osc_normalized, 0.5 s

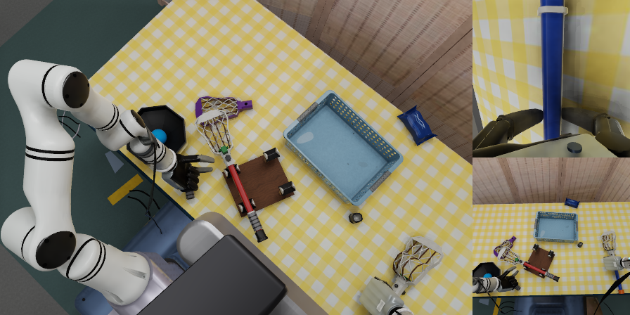R 360 -438 23, 9 -62 -78, -2 78 -62, 17, tips -10 79 127, -8 121 133, -15 89 80, -33 88 75, -52 93 72. L 323 179 114, 78 -59 -20, -27 -3 -96, 44, tips -7 69 130, -5 134 138, 5 90 80, 22 91 75, 41 97 72. Camera 210 -18 1110, 17 16 -97, 67 -74 0

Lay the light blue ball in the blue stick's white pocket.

[0.070, 0.127, 0.330, -0.098, -0.203, 0.103, 1.00, 0.000, 0.000, 0.000, 0.000, 0.000, 0.000, 0.000, 0.000, 0.000, 0.000, 0.000, 0.000, 0.000, 0.000, 0.000, -0.025, 0.217, 0.089, 0.342, -0.124, -0.273, -0.03, 0.000, 0.000, 0.000, 0.000, 0.000, 0.000, 0.000, 0.000, 0.000, 0.000, 0.000, 0.000, 0.000, 0.000, 0.000]
